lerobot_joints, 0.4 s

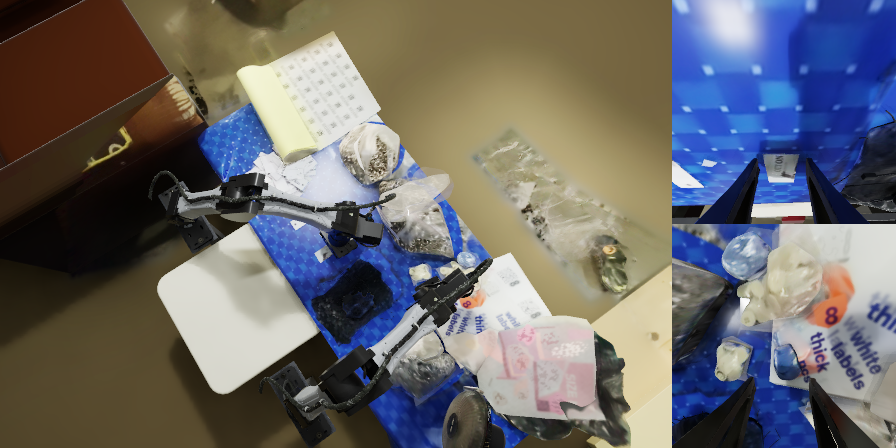R joints 5 117 87 -41 2 8, 460 -279 63, 33 -1 -94, -7 -100 -1, 56. L joints -43 139 115 -72 6 -43, 311 -3 16, -14 0 -99, 1 -100 0, 48. Camera 185 -204 1256, 13 20 -97, 83 -56 0
{"right_j1.pos": 4.7, "right_j2.pos": 117.2, "right_j3.pos": 87.0, "right_j4.pos": -40.8, "right_j5.pos": 2.3, "right_j6.pos": 8.4, "right_grip.pos": 60, "left_j1.pos": -43.0, "left_j2.pos": 138.8, "left_j3.pos": 114.6, "left_j4.pos": -71.8, "left_j5.pos": 5.8, "left_j6.pos": -43.2, "left_grip.pos": 51}

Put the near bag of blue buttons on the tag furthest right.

{"right_j1.pos": 4.2, "right_j2.pos": 121.3, "right_j3.pos": 87.8, "right_j4.pos": -40.4, "right_j5.pos": 2.4, "right_j6.pos": 9.2, "right_grip.pos": 60, "left_j1.pos": -44.4, "left_j2.pos": 126.2, "left_j3.pos": 103.1, "left_j4.pos": -67.7, "left_j5.pos": 4.3, "left_j6.pos": -44.7, "left_grip.pos": 52}
